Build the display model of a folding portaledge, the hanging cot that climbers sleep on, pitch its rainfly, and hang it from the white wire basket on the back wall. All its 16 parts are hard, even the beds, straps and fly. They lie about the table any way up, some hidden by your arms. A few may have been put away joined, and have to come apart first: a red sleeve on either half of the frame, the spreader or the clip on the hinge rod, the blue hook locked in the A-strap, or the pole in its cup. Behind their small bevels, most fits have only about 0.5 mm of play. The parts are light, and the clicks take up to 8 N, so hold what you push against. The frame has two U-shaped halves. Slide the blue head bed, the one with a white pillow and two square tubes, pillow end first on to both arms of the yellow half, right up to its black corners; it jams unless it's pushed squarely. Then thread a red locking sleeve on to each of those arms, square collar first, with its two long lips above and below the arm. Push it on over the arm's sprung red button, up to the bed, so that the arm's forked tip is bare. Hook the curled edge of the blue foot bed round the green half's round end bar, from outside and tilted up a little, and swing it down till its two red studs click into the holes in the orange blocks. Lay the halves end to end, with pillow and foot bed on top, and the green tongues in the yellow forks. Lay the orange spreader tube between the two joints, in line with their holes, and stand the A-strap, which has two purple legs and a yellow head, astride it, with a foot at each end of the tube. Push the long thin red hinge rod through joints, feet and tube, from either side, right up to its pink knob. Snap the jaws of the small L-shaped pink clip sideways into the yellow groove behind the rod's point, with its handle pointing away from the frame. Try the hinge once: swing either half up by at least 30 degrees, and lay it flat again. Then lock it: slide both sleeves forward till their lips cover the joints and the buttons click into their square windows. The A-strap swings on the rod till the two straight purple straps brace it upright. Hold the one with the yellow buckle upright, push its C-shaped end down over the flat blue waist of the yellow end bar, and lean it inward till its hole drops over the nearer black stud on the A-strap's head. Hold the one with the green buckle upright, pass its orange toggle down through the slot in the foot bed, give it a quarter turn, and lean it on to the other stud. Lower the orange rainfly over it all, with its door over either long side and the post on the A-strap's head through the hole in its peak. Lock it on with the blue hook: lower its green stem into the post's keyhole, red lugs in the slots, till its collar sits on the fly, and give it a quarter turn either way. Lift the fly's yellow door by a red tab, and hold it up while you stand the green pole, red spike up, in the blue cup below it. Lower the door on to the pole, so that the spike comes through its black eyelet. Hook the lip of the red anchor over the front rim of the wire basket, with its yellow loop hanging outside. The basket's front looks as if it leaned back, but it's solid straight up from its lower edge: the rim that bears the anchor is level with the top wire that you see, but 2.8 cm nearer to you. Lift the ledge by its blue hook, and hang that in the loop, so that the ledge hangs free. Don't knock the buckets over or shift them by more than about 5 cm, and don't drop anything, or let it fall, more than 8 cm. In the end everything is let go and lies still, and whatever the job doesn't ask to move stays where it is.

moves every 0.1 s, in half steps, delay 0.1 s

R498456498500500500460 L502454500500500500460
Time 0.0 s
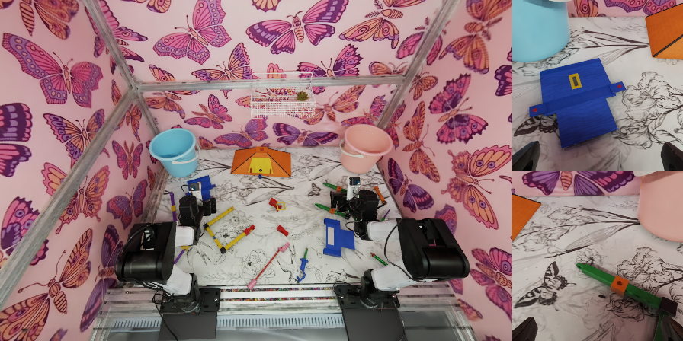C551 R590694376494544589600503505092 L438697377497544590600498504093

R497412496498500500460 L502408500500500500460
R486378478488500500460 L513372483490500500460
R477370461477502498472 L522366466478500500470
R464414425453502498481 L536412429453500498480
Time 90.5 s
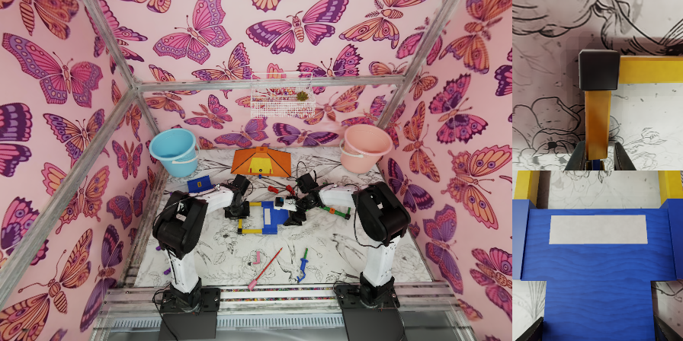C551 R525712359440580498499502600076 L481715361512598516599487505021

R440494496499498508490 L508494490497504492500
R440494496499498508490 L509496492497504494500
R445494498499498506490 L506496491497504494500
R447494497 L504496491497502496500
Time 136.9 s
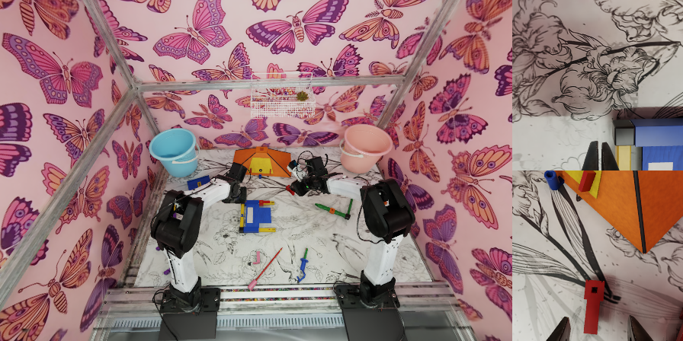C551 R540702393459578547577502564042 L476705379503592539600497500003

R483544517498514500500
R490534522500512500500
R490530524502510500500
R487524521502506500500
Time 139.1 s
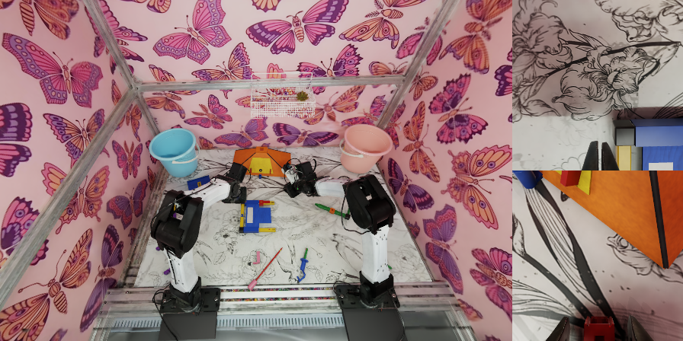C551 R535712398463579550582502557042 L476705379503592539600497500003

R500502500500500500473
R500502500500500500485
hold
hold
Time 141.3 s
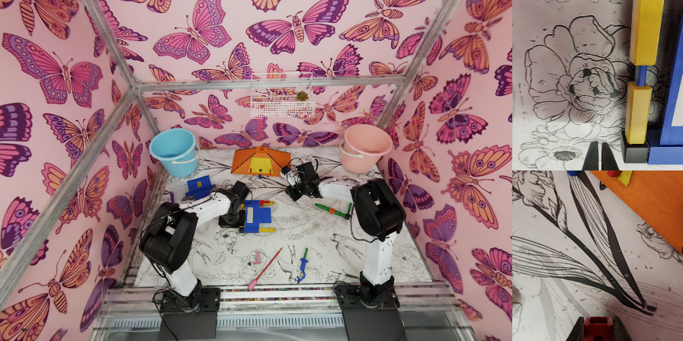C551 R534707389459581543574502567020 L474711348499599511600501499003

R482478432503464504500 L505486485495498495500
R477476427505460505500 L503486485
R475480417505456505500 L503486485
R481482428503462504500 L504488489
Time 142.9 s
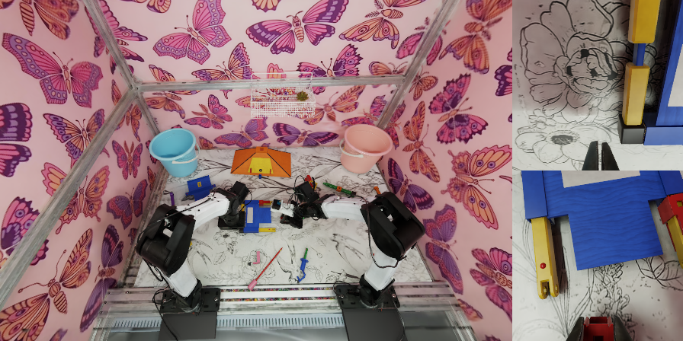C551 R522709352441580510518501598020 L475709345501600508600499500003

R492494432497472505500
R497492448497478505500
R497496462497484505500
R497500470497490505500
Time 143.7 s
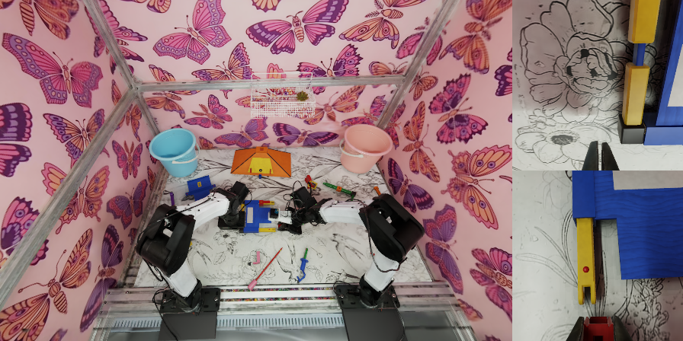C551 R519710346440580504506500600020 L475709345501600508600499500003

R498518478494494503500
R500510480494496503500
R502506479494496503500
R502504479494496503500
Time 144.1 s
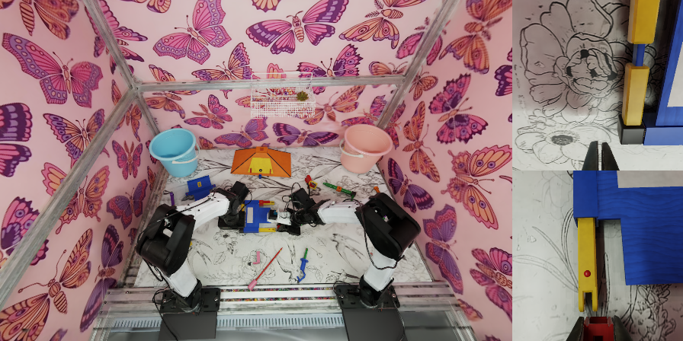C551 R519712345440580503505499600020 L475709346501600508600499500003

R504504477492496501500
R504506477492496501500
R502504479494496501500
R501502484
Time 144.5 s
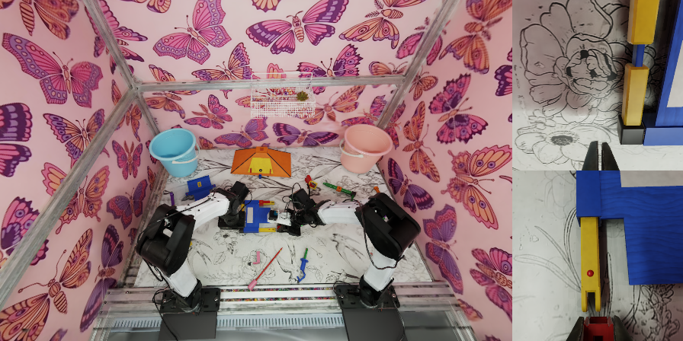C551 R519712345439579502504500600020 L475709346501600508600499500003

R504502487
R504500491
R505502493
R505500493
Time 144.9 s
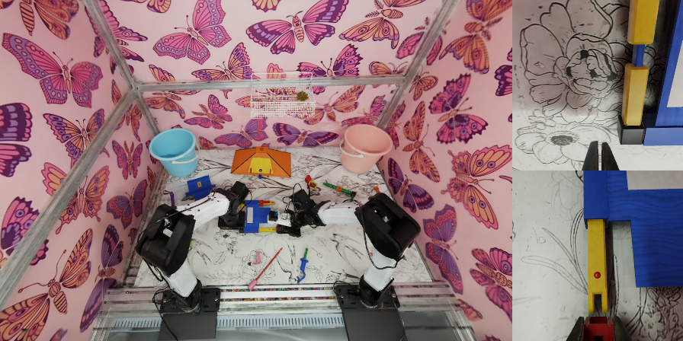C551 R518712344438579501503501600020 L475709346501600508600499500003

R505500495
R504500497
hold
hold
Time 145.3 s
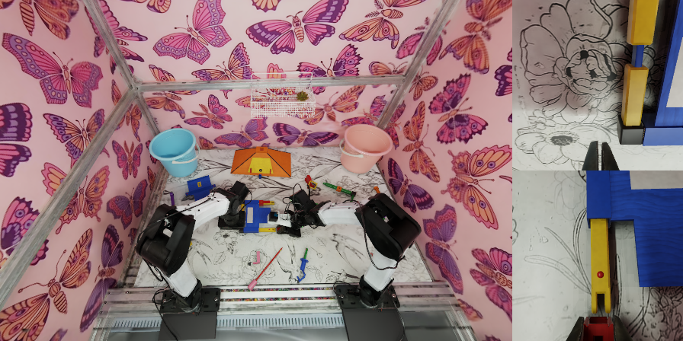C551 R518712343438579501503502600020 L475709346501600508600499500003

hold
hold
hold
hold
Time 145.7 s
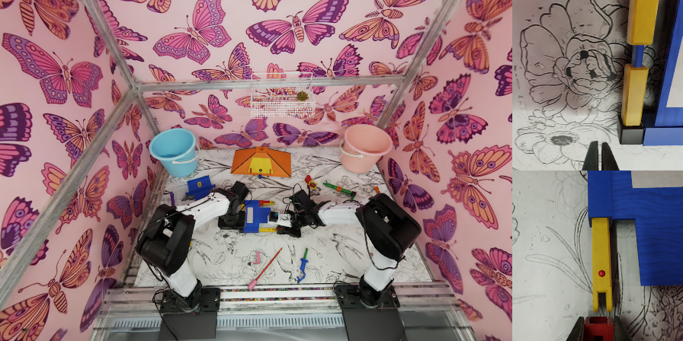C551 R518712343439579500503502600020 L475709346501600509600499500003

R499500506 L502510502
R497500509500498498500 L504520501
R497500509 L504520501
R497500509 L502526498498498502500
R496502509 L499532492
R496502511 L496536491496496503500
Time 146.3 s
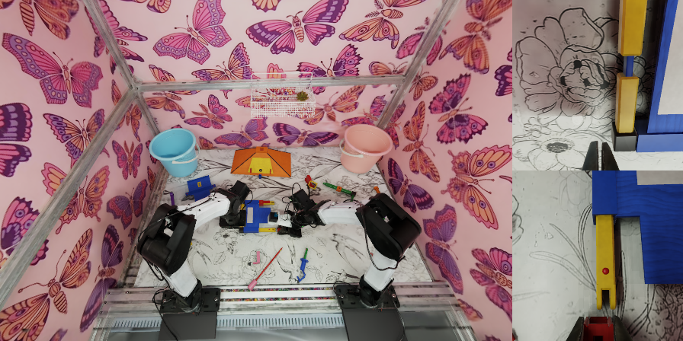C551 R519712342440580498502503600020 L476710348503599511600497500003

R496502511 L496538487494496503500
R496502511 L497536484492496503500
R496502509 L501532486492496503500
R497502507 L499528484492498503500
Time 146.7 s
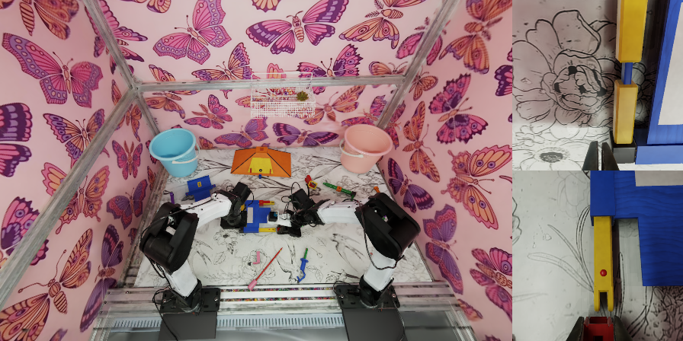C551 R518712343440580498501503600020 L477712348503599512600497501003

R499502504 L495524485494498503500
L491520485494498503500
L491520485494498503500
L491520485492498503500
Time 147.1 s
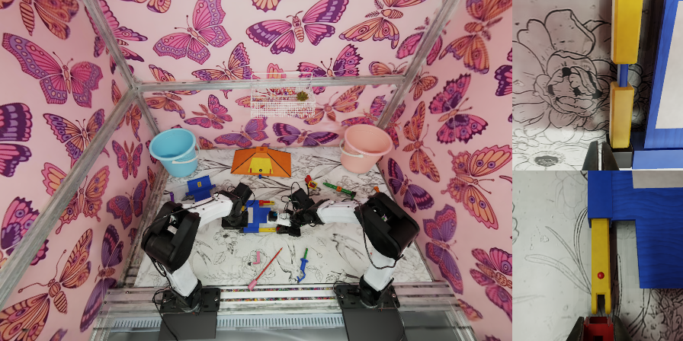C551 R518712343440580499501503600020 L478713348503599512600497500003

L491520483492498503500
L493518485492498503500
L494514489494498503500
L497506494
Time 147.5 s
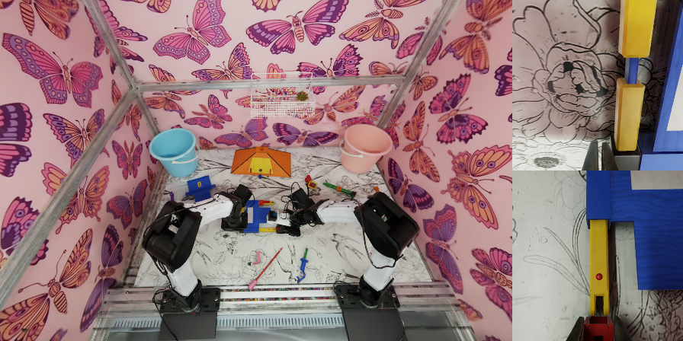C551 R518712344439580499501502600020 L477715347502599510600498501003

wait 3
R496500499
R490500500
R490500500
R492500501
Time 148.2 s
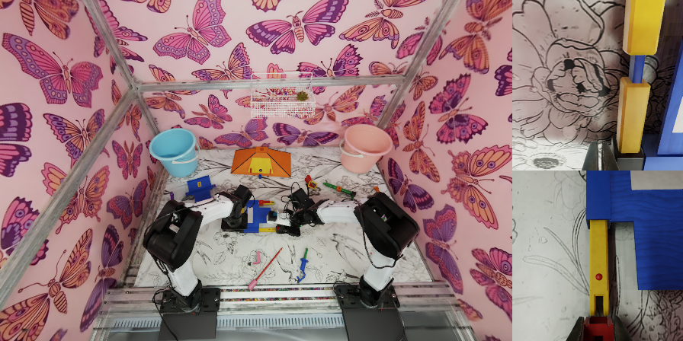C551 R518712344439580499501502600020 L477715346501600509600499502003

R494500499
R496500499
R496500499
R496500499
R496500499
hold
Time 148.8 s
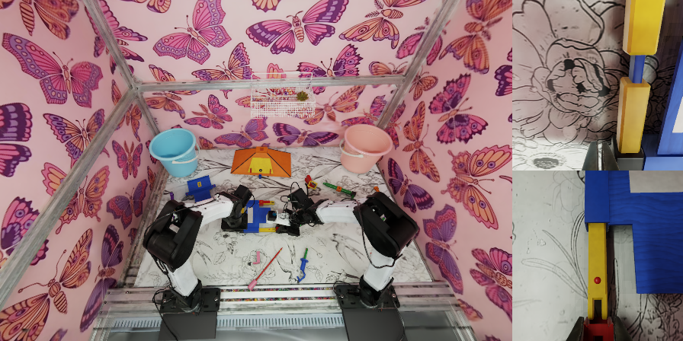C551 R517712344439579499501502600020 L477715346501600509600499502003

hold
hold
hold
hold
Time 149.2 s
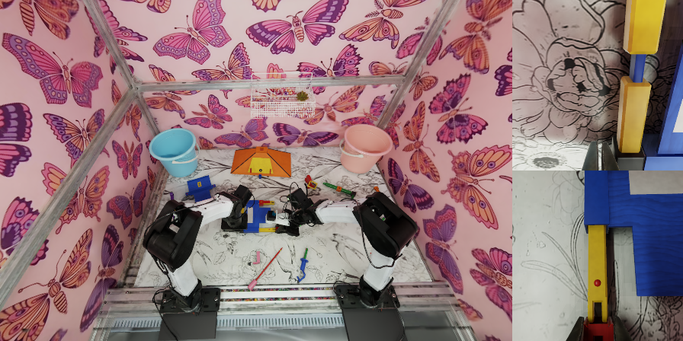C551 R517712344439580499502502600020 L477715346501600509600499502003

R498498498
R494498499
R494498499
R496498501
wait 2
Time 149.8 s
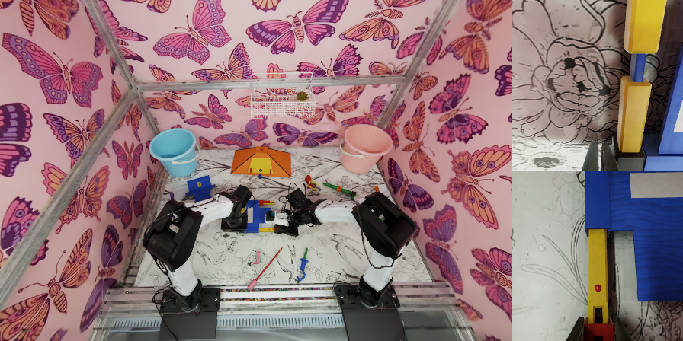C551 R516712344440580499502502600020 L477715346501600509600499502003

hold
R498498500
R496498499
R492498499
R490498500500500502500
R492498501
R496498501
R496498501
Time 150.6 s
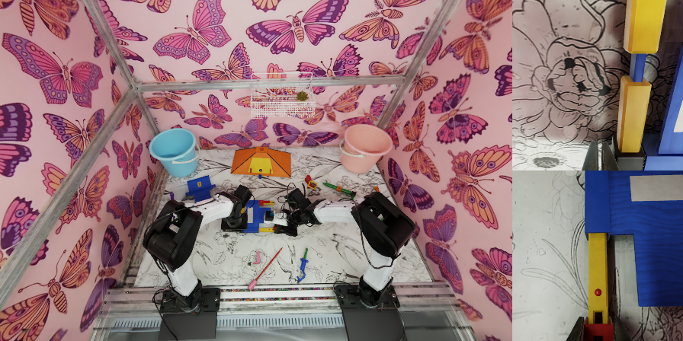C551 R515712344440580499502503600020 L477715346501600509600499502003

R496498501
R496498501
R496498501
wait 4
R499494506502500502514
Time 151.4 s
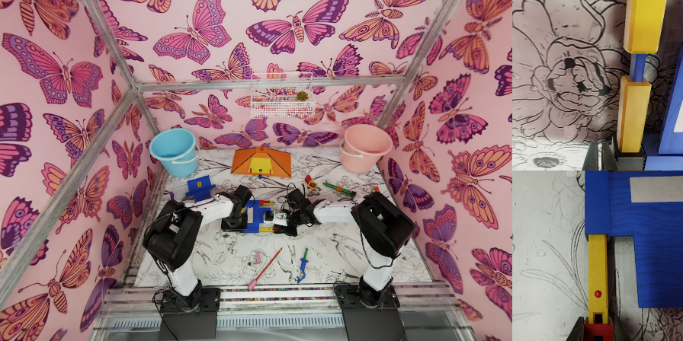C551 R515712344440580499502503600020 L477715346501600509600499502003

R500490514503502504508
R500488514
R500488512
R508490509503500508500
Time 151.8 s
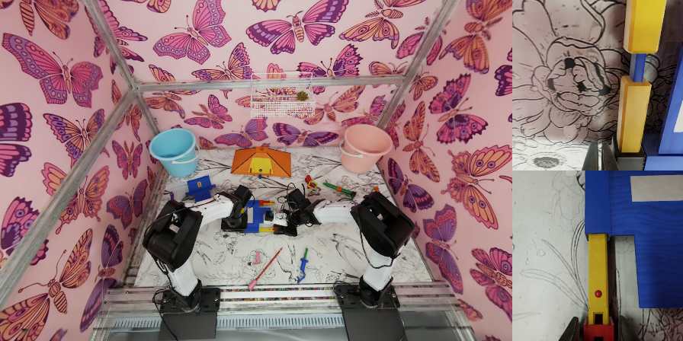C551 R515713344440580499502503600028 L477715346501600509600499502003

R516492507504500511500
R525494504502500514500
R530494499501498516500
R524490500503498516500
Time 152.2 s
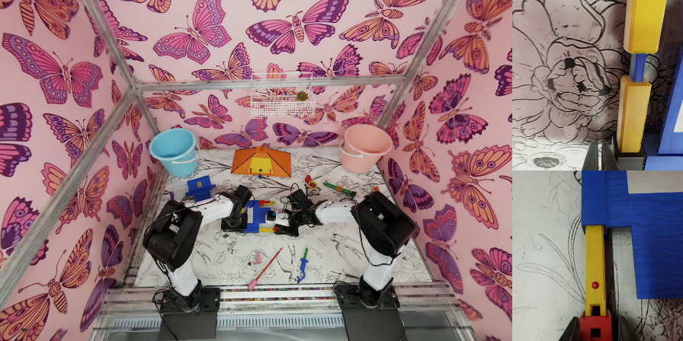C551 R517713344437578499503503600028 L477715346501600509600499502003

R522490498504498511500
R524490496503498508500
R525492493501498508500
R529494493501498508500
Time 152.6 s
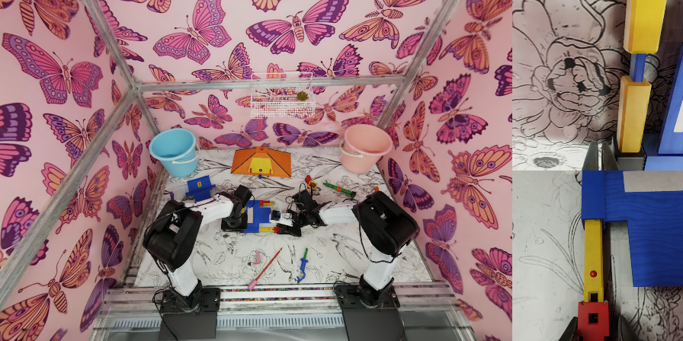C551 R519713344433574500502503600028 L477715346501600509600499502003

R529494493501498508500
R523494494501498506500
R519494495
R515494493
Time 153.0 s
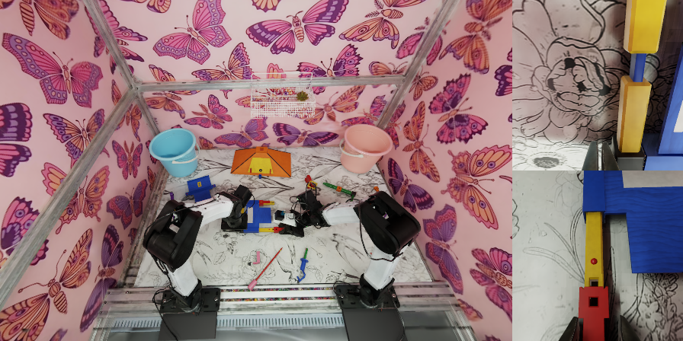C551 R521713344430571499502503600028 L477715346501600509600499502003

R515494493
R513494494
R513494494
R511494496
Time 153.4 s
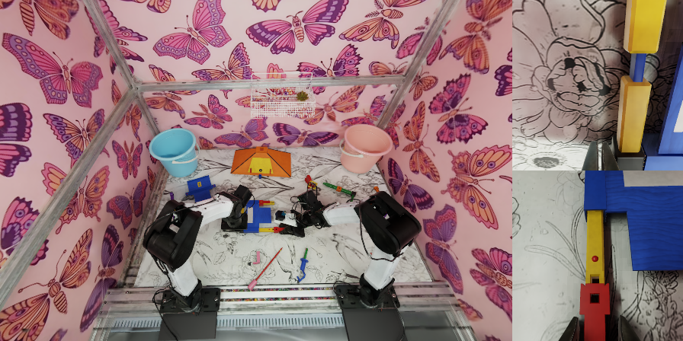C551 R522713344429571499501502600028 L477715346501600509600499502003

R508496497
R502496500
R498494500
R496494503
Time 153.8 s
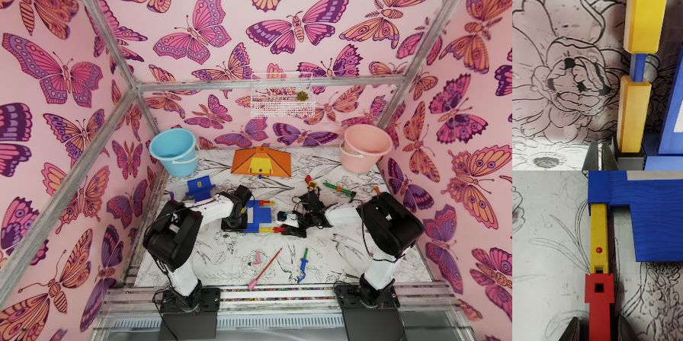C551 R523713343430571499501503600028 L477715346501600509600499502003

R496496503
R496496503
R496496503
R496496503
R496496503
R496496503
R496498503
R498498502
R498498502
R496498503
R498498502
hold
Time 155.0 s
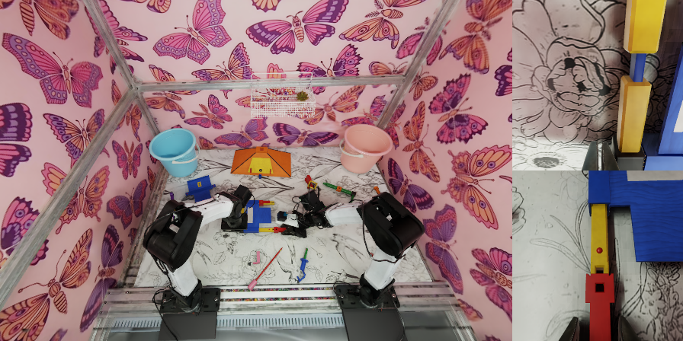C551 R523713343430571499501502600028 L477715346501600509600499502003

hold
hold
R494498501500500502489
R490496500500500502489
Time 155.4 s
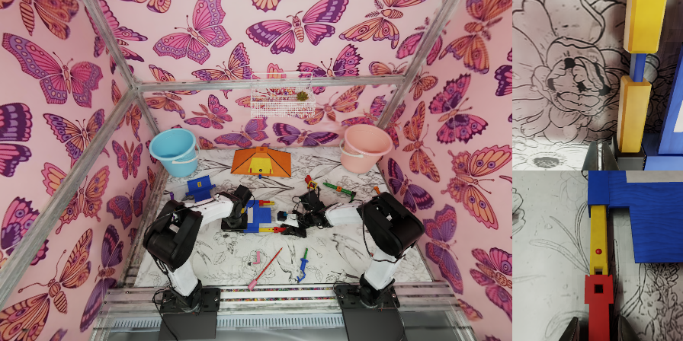C551 R523713343430571499501502600025 L477715346501600509600499502003

R490498500500500500494 L500500498
R494498501 L499502496
R488498500 L499502496
R480498500
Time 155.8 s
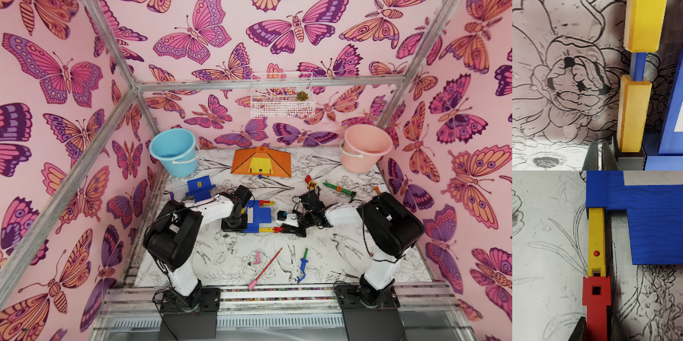C551 R523713344429571500502502600017 L477715346501600509600499501003

R470500501
R466500504
R467504506 L508498501499500496500
R469510506 L516498499499502492500
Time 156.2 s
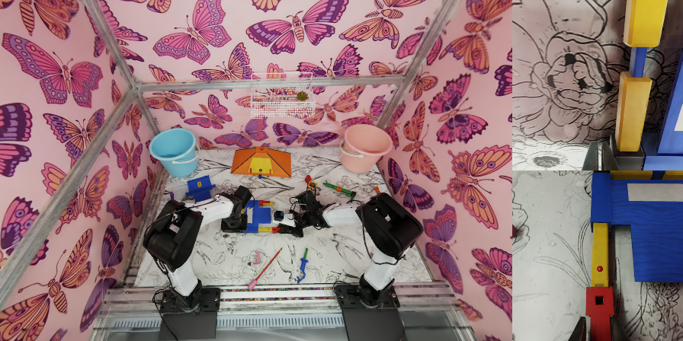C551 R519711343428570499500502600017 L476716345500600509600500501003

R463512507 L520498500498502490500
R456512506 L525498502500502488500
R452510503 L527498505500502486500
R447508501 L533498504501502484500
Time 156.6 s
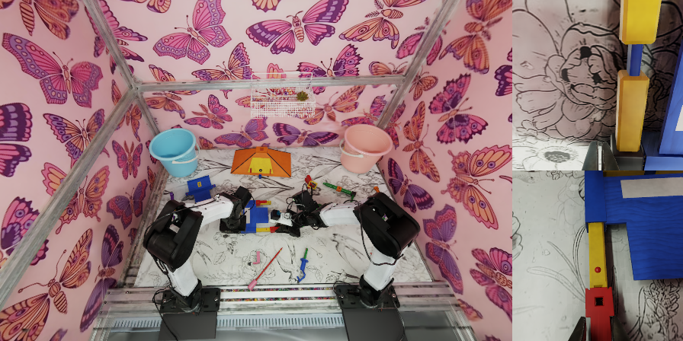C551 R516711344430571500503503600017 L474716344496600508600504502003

R443508502 L538498505501502482500
R439506501503496504500 L541498505500502480500
R435502501503496506500 L544498506500502478500
R450506503 L536498506501502482500
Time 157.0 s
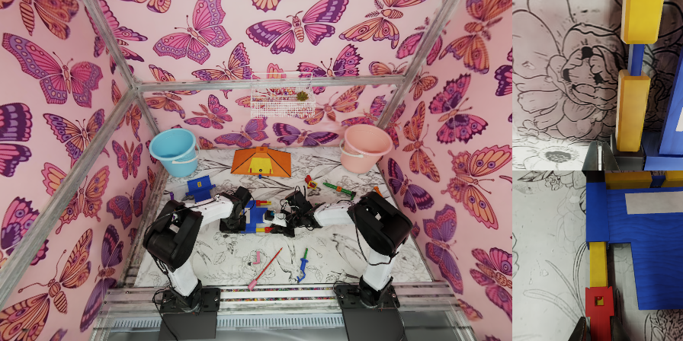C551 R510712343430571499501503600017 L475716344497600508600503501003

R467508508 L525498506502500487500
R473510507 L515498505501500494500
R474512505 L505498503
R483512507 L496498503
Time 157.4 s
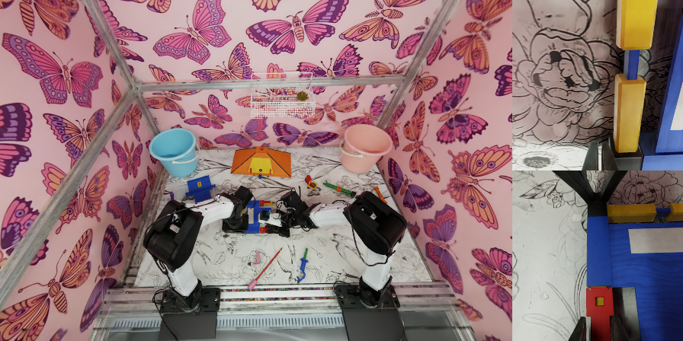C551 R506711343429570499501503600017 L478716345503600508600497501003

R488512510 L490498500499498504500
R492512510 L488498502499498506500
R497512509 L485498505501498508500
R497512509 L485498507501498508500
R497512509 L487498506501498506500
R496512509 L487498506501498506500
R496512509 L487498506501498506500
R495512507 L487498506501498508500
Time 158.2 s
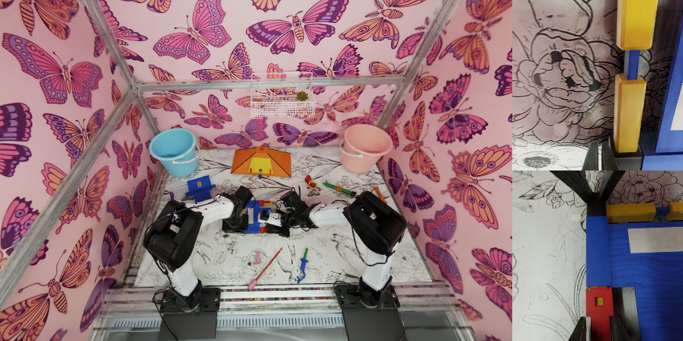C551 R506711344429570499502503600017 L478716345503600508600497501003

R497510507 L487498506501498506500
R499510506 L489498504
R499508504 L490498502
R499500504 L494500501
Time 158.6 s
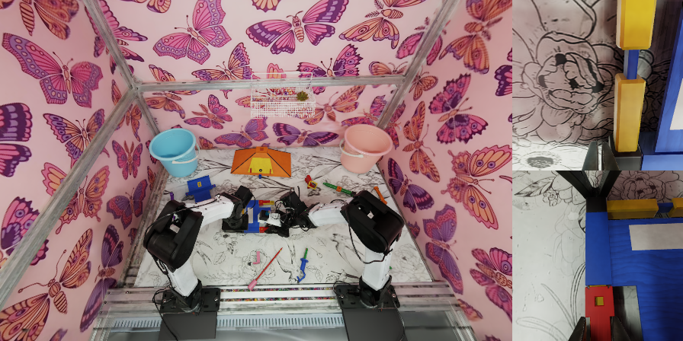C551 R506713344429570499502503600017 L478715345502600509600498501003

R499496504 L494500499
R499498504 L496500499
L495502497
L495502497
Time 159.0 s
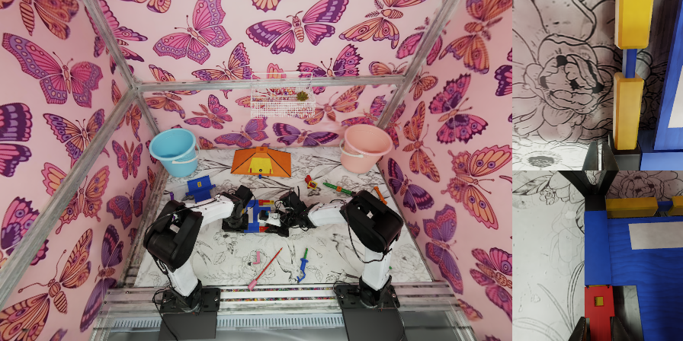C551 R506713344429571500502503600017 L478715346502600509600498501003

L495502497
L495502497
L495502497
L496502499
L498502498
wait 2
R508484501500500500507 L492482499
R517470503500502500507 L486464500
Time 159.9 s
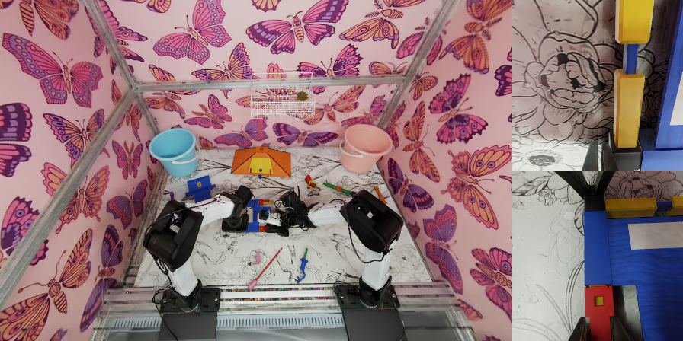C551 R506713345429571500502502600019 L477715345501600508600499501003

R540450505497504496505 L472446515508496501500
R558432506497504494500 L463430533518494501500
R581442512493508485500 L450442552529490501500
R594466512490512477500 L442460563533488504500
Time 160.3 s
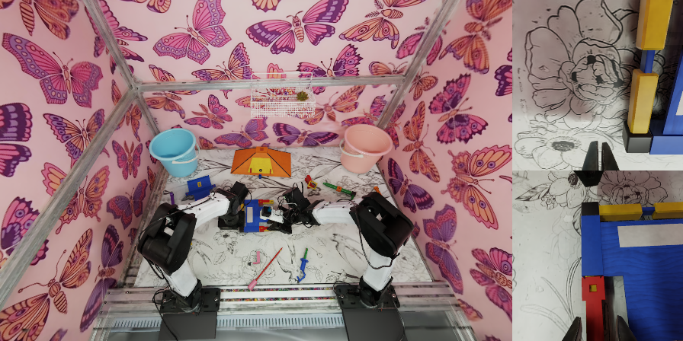C551 R509706347430571503504500600024 L473709347500599511600499505003

R596496503485512472500 L442478563531488505500
R603510498482514467500 L441488565536488506500
R606508499481514465500 L439490568538488505500
R600498502486514466500 L443486567538490505500
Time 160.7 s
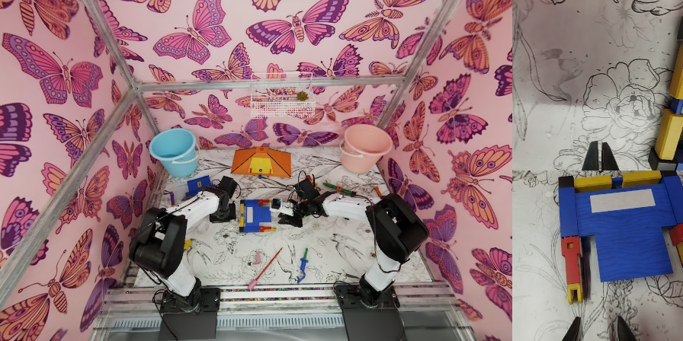C551 R522703351438578505511503599024 L463707356496597523599501514003

R602494504486514466500 L442482575541488505500
R606496501485514464500 L443480579544488506500
R601498498484514466500 L444478575542490507500
R605498495484514466500 L443476579544488506500
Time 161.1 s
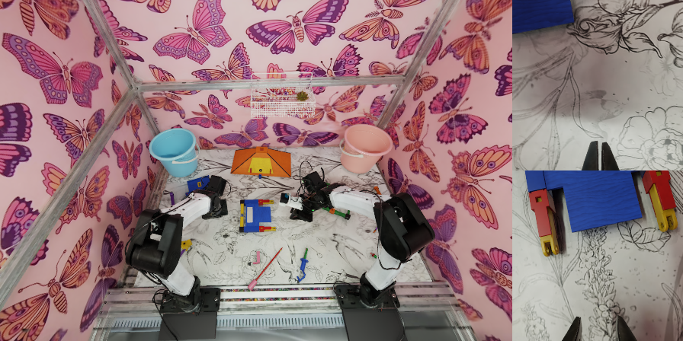C551 R534702356450586506520504598024 L453707364490593535598502522003

R607498495484514466500 L441476582546488506500
R601496494484514466500 L443478577544488506500
R603496494484514466500 L441480578542488507500
R604500492481514465500 L439482582542488509500
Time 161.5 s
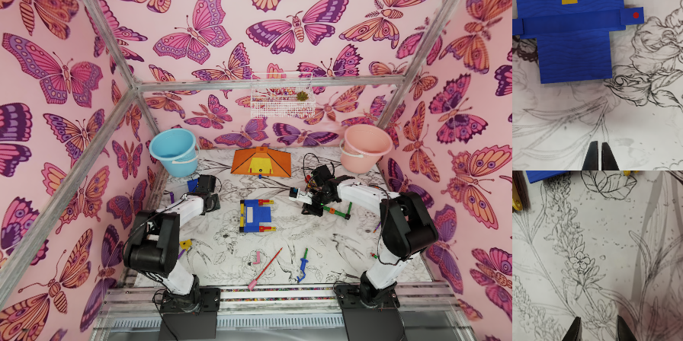C551 R547701361463592508529503596024 L443705374485586549595500530003

R601504488480514465500 L443484577540488509500
R605506487478514465500 L463484555532492507500
R603510486476514466500 L482482538523498504500
R598510482476514468500 L496482525517500503500
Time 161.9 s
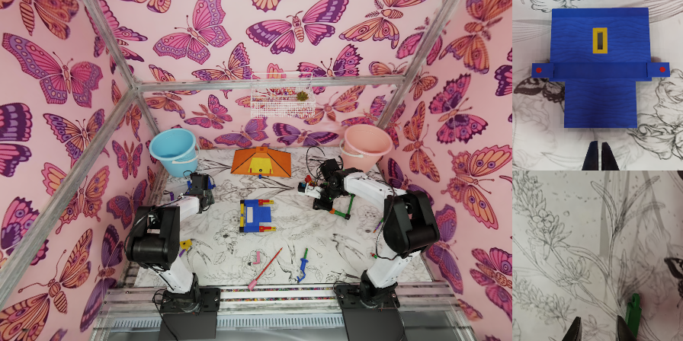C551 R560699365476597509537500593024 L435705382479578559593498536003

R573510477477510474500 L499486516513502502500
R562508473478508478500 L498490513511500502500
R556508472480506479500 L498492511509500503500
R556506474480508481500 L497494507506500501500
